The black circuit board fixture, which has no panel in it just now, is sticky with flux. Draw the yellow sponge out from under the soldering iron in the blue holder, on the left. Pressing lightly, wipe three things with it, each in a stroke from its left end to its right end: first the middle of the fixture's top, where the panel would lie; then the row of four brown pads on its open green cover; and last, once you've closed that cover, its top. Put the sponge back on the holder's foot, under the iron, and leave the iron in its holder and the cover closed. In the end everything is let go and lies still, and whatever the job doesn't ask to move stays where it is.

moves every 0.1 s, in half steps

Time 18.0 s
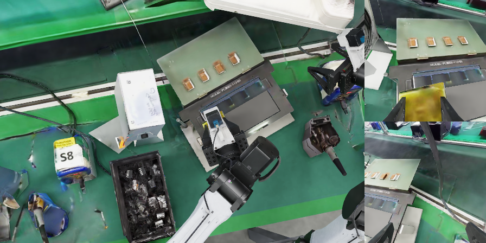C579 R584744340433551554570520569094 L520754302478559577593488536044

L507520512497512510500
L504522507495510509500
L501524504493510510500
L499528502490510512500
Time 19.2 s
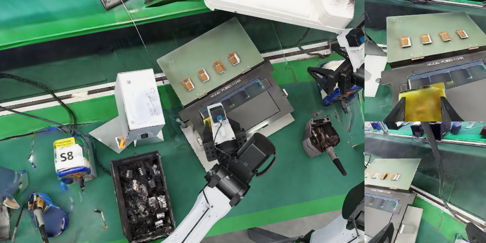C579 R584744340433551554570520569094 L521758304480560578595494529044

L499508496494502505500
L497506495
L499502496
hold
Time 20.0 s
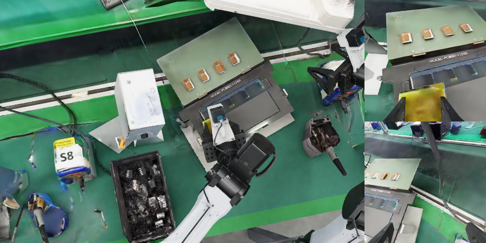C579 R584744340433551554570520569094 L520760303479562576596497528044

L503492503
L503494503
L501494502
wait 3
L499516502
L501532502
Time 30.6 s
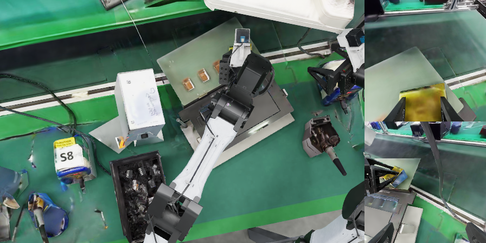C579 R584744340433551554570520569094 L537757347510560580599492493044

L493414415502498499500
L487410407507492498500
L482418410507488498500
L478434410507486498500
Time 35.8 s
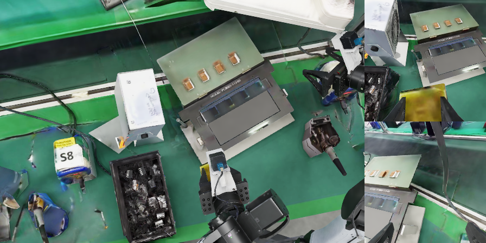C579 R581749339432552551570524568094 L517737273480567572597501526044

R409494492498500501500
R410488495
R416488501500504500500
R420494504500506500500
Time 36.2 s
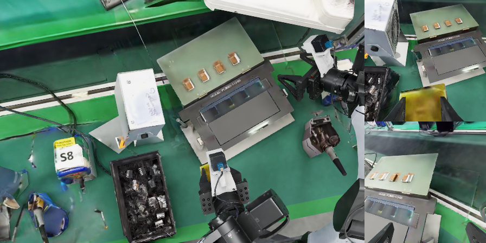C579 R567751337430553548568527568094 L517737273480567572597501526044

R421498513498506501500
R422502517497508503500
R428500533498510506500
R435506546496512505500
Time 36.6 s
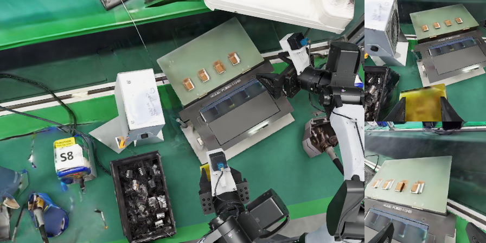C579 R553753339429553546567531567094 L517737273480567571597501526044

R447512560496514507500
R460522566494514507500
R472516567494512505500
R480508557495510509500
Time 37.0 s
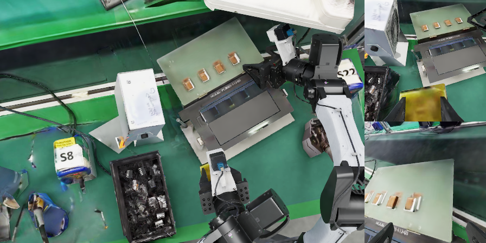C579 R547758346430554547569537562094 L517737273480567571597501526044

R480502546497506512500
R482504534497504512500
R480506527497500512500
R476502524499498512500
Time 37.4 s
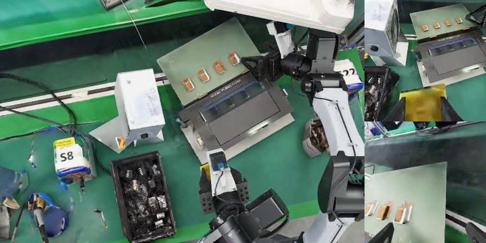C579 R546760350429553547570542558094 L517737273480567571597501526044

R476500518499494516500
R478502512498492520500
R479504507496490522500
R486500506498492516500
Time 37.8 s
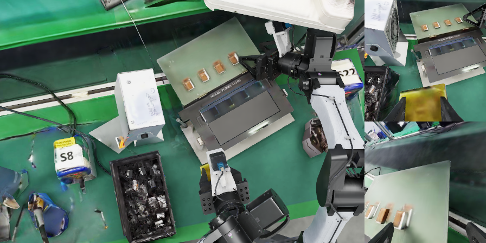C579 R544763350425549543565549558094 L517737273480567571597501526044

R490494507501494511500
R489486509504496507500
R491484510505498506500
R493486510505498506500
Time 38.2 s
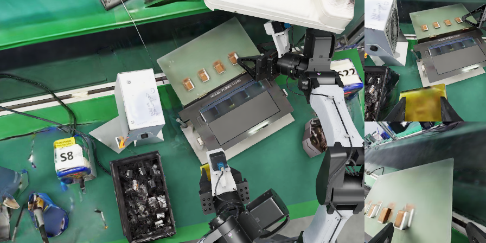C579 R543763350423548542563551559094 L517737273480567571597501526044

R495488511505498504500
R495490511
R496496507
hold
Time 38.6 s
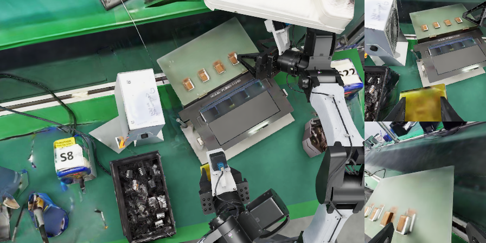C579 R543761352422546543562550560094 L517737273480567571597501526044

R500504500
hold
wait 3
R492500498499498502500
R487500494501498504500
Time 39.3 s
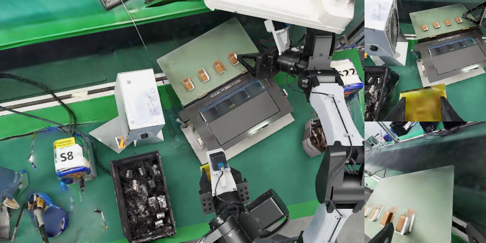C579 R543761352422545542562550560094 L517737273480567571597501526044

R474498490502494507500
R462496487504490509500
R457484483507486510500
R454470485513482512500
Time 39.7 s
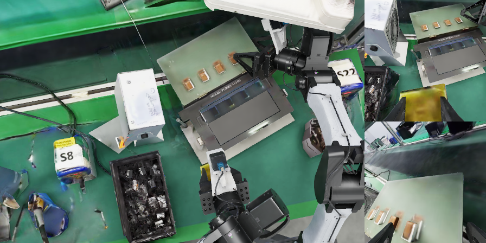C579 R539759352418541541558551564094 L517737273480567571597501526044

R464456481523478513500
R471444479532474511500
R478426469543464508492
R484408460553456505492
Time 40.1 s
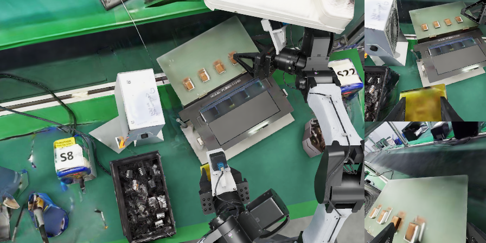C579 R539757352416537540554546571089 L517737273480567571597501526044

R494394448558450502487
R499384437558448500491
R509386424557448498487
R517396413553450497491
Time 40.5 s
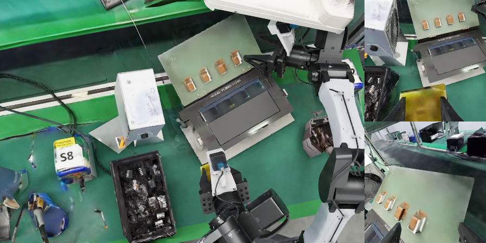C579 R542749349411532533542529586075 L517737273480567571597501526044

R529422406545458494490
R542450406537466494494
R554488414527476493495
R551510423523480494500
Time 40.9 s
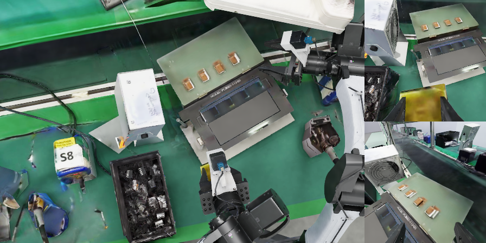C579 R548741340407529523527508596065 L517737273480567571597501526044

R543530436516484494500
R540544447514486496500
R537558459509488498500
R535570464504490499500
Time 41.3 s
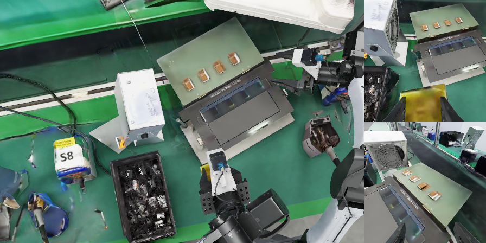C579 R556747335407531522521496598064 L517737273480567571597501526044

R532572468502494499500
R528572468501494498500
R525568472499498496505
R526568476500500492505
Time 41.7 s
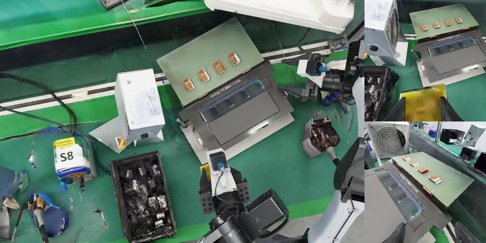C579 R562758333408531522520490597067 L517737273480567571597501526044

R530552484498500491500 L504504516504500495500
R534536497498500491500 L510506532507498491500
R538524505498500491491 L507516550507498491500
R536514504496500493491 L502522565507496491500
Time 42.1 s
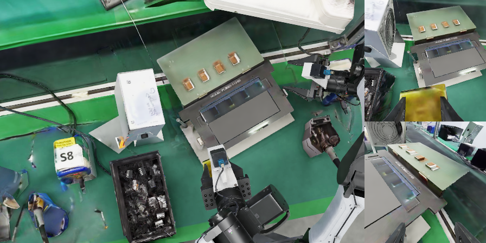C579 R568762336409533525521484597062 L519739276482566573596498527044

R537496500493514490493 L496530572506496495500
R540482499491528489500 L498530572506498495500
R542466498489542487500 L500528571506500495500
R546436505494550484500 L499526570506500495500
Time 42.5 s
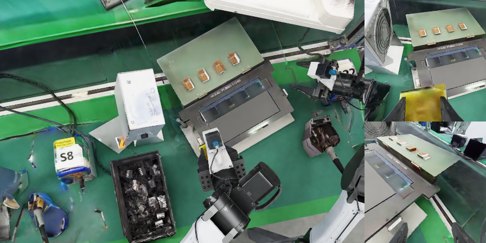C579 R573764336413537532529487595058 L517744285480566573596497529044

R552412515496554484500 L499526570506500495500
R559410519493556488500 L499528570506498495500
R563420514483554493500 L499530570505498497500
R563432506476550495500 L498528566505498497500
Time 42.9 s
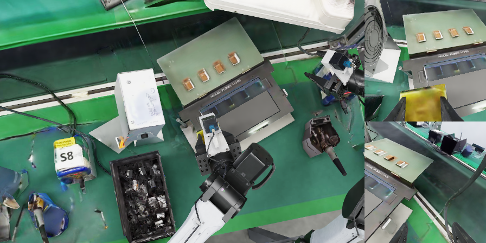C579 R582749339427543553552485584058 L516752296478566572595496532044

R547454497478538498500 L500514552505500497500
R539452495480532498500 L500502537506502495500
R532450490482528499500 L500496529505502497500
R529448487484526498500 L497496524
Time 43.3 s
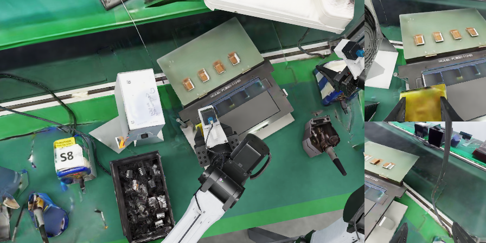C579 R587746341435548559563491577058 L515754300478565573595496532044

R527448485486522498500 L494502521500500500500
R520456483488518497500 L494502519
R516462482490516497500 L498498516
R514468481490514497500 L498492514
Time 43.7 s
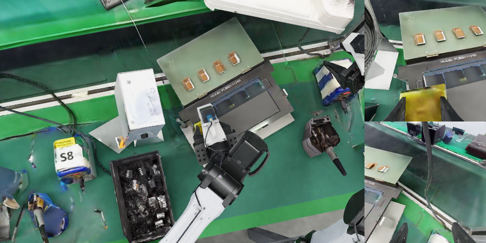C579 R591741341440551562569494572058 L515756301477566572595497532044

R514466481492514498500 L501488513
R515462484495512496500 L501486513
R513462483495512496500 L499486512
R511462482495512496500 L501488513
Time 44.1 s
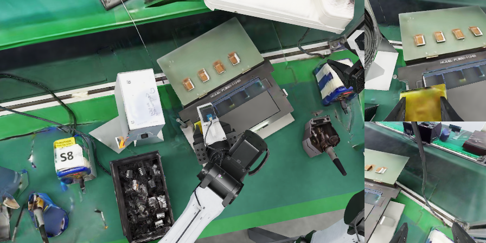C579 R593739342442552563572496569058 L515756302478566572595497532044

R507468481495510496500 L499490510
R506472481495508496500 L502494507
R504474480497506497500
R503474482499506496500
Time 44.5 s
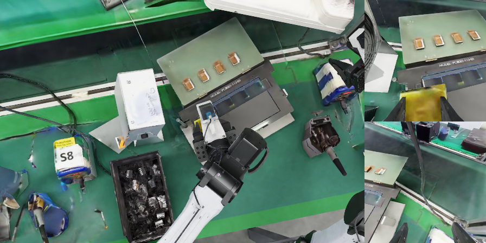C579 R593738342443553563573497568058 L515755303478565573595496532044

R503476482499506496500
R503476482499504496500
R501480484
R501488490
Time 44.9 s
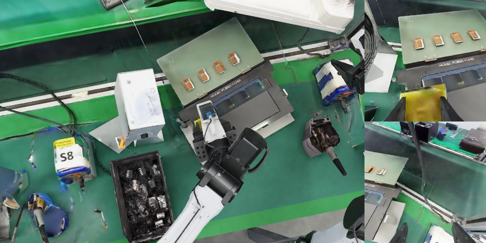C579 R594735340445554564574496567058 L515755303478565573595496532044

R501498496
hold
hold
hold
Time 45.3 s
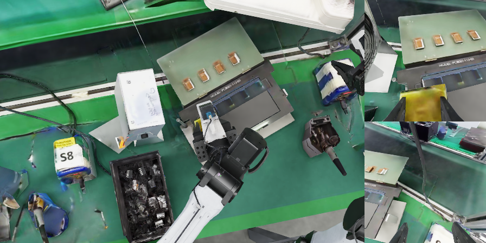C579 R594735339446555564575497567058 L515755303478565573595496532044

hold
R485506500501500504500 L501492488
R470512497500498508500 L503486476
R444522492499498512509 L506472452499502502500
R426528489497496518510 L503460430498504501500
R407526490500494521512 L502444413499504502500
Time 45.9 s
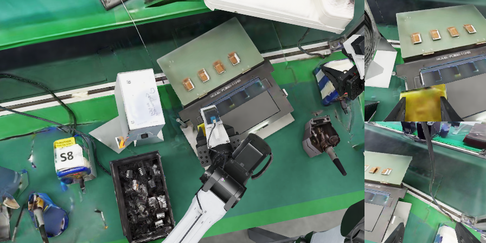C579 R588739337443554562575503566068 L517753298480566572596497529044

R406520494502494521507 L493436409499502502500
R408518494504494524510 L485444408498498506500
R410516495504494524506 L481456407495498509500
R407514496504494524509 L478456408495498509500
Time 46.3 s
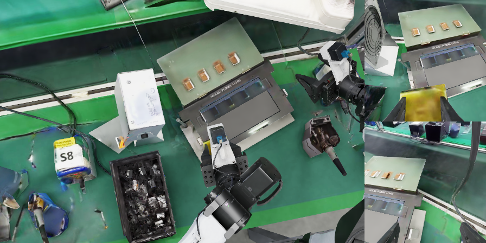C579 R575745335438550560573511567080 L520746286483568572597498525044

R407514498503496526506 L480448411498498508500
R407512505503496526509 L478444423502496507500
R408512509502496528505 L476446433502494507500
R411508520502498528506 L471464454502492507500
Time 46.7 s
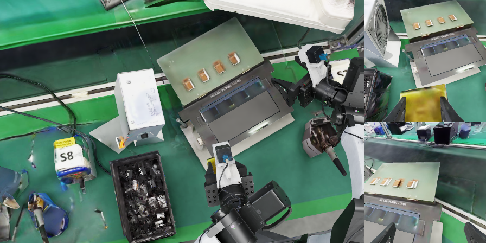C579 R561749335432544558571520568090 L521740276484569571597499523044

R413510529501498527500 L469476470502492507500
R420514546496500528500 L470482481503494505500
R426528556490500526500 L473482486505494504500
R435536567485502525500 L477480487506496502500
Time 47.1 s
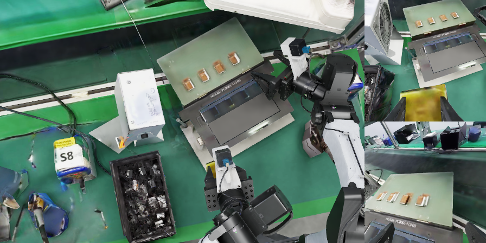C579 R549751340426538556567531568093 L521739274483569570597501524044

R439524574487504523500 L476480489506496502500
R452512582490504520500 L480484490505496504500
R461512585491504518500 L485496494
R474514561492502512500 L493506496
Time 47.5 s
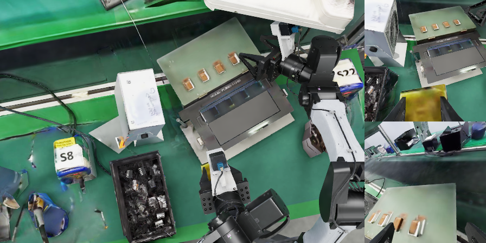C579 R543752352424534555565540565093 L518736273481567572597500526044

R480528546489498516500 L499510498
R481540536484492520500 L501508498
R482536528486490519500 L502508501
R482544512485484525500 L502506501
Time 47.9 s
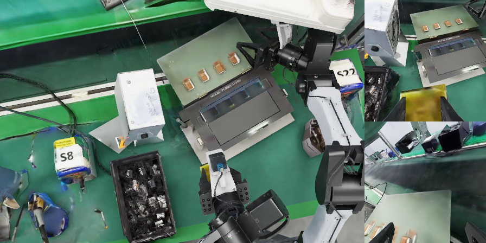C579 R542754358421532553562548562093 L517736272480567572597501526044

R485542494485480531500 L502504501
R485530494490482526500 L504504501
R484522491493482523500 L504502501
R481512488499482518500 L504502501
